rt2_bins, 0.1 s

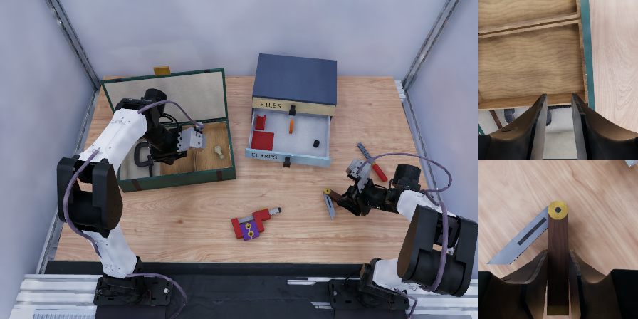R 257 -270 42, 46 69 -55, 81 -58 -5, 20. L 352 229 115, 9 -36 -93, -100 -1 -10, 24. Camera -176 13 974, 52 2 -85, 1 -100 -1

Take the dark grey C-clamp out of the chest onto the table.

0 128 128 126 128 129 127 235 131 135 128 126 129 131 179
